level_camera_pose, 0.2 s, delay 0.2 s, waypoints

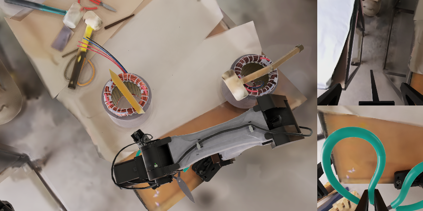R 13 830 54, 5 100 0, 78 -4 62, 10. L -351 647 -68, -30 90 32, 68 -3 73, 92. Camera 940, 0 96 28, 100 0 0
R503708264505600500578496562010 L412662233470590532568497573092

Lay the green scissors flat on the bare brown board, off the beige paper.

R497722260501600499567500574000
